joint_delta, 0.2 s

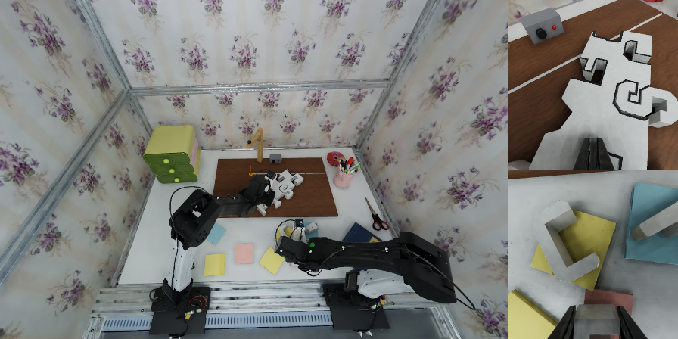R joints 66 77 34 -33 25 67, 158 -117 35, 47 3 -88, -4 -100 -5, 36. L joints -39 120 67 17 -3 -1, 424 -39 54, 65 -49 -57, -60 -80 0, 6. Camera -124 35 866, 64 0 -77, -2 -100 -2

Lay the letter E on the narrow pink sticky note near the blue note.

R504512497490528509493 L500500500500500500499
